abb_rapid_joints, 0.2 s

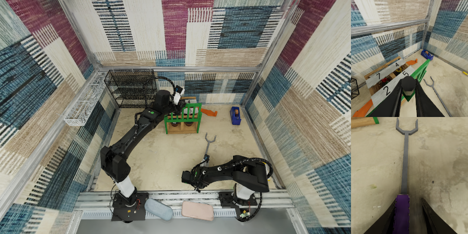R joints 74 96 40 -42 45 99, 171 -136 15, 64 -29 -71, -38 -93 4, 46. L joints -32 98 99 -21 12 4, 433 -4 349, 67 -66 -35, -70 -72 1, 22. Camera -124 30 897, 64 1 -77, -1 -100 -2
T_ROB_R: MoveAbsJ [74.2,96.3,40.4,-42.3,45.0,98.7], vmax, fine, tool0;
T_ROB_R: g_MoveTo 45.5;
T_ROB_L: MoveAbsJ [-32.4,98.4,99.2,-21.3,11.9,4.1], vmax, fine, tool0;
T_ROB_L: g_MoveTo 22.0;

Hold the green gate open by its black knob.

T_ROB_R: MoveAbsJ [74.3,96.3,41.5,-41.0,44.8,98.9], vmax, fine, tool0;
T_ROB_R: g_MoveTo 46.0;
T_ROB_L: MoveAbsJ [-32.3,96.8,88.2,-9.3,11.3,4.3], vmax, fine, tool0;
T_ROB_L: g_MoveTo 0.0;
